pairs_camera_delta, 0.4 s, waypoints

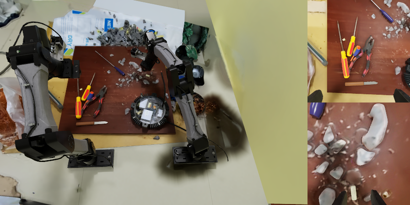R -52 -209 1062, -33 28 90, 42 -81 41, 32. L -346 -121 711, -3 1 100, 100 -4 3, 92. Camera 888, 2 -49 -87

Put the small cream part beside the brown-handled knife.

R: position x=+18 y=+21 z=+4 rotation rx=-3.8 ry=-1.1 rz=-5.6 grip=-1 | L: position x=+0 y=+0 z=+0
